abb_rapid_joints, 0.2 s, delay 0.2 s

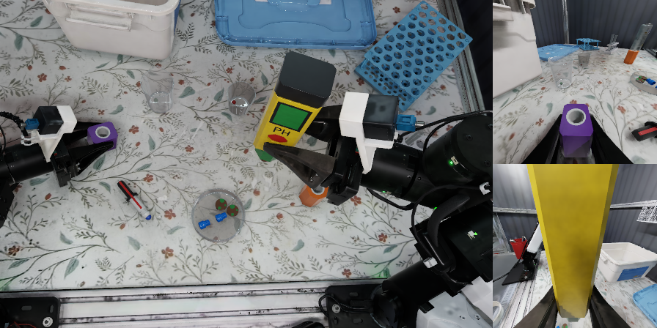R joints 24 38 24 15 -48 -3, 182 -87 289, 32 95 1, 95 -32 5, 35. L joints 1 122 16 79 63 24, 289 162 31, 43 -88 -20, -90 -44 0, 34. Camera -1 3 694, 34 -12 -93, -4 -99 11
T_ROB_R: MoveAbsJ [23.9,38.0,23.7,14.6,-47.7,-3.2], vmax, fine, tool0;
T_ROB_R: g_MoveTo 34.9;
T_ROB_L: MoveAbsJ [1.5,121.6,15.6,79.2,63.2,24.1], vmax, fine, tool0;
T_ROB_L: g_MoveTo 33.5;

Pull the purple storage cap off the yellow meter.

T_ROB_R: g_MoveTo 0.0;
T_ROB_L: MoveAbsJ [1.3,120.9,15.5,77.4,63.0,24.5], vmax, fine, tool0;
T_ROB_L: g_MoveTo 57.3;
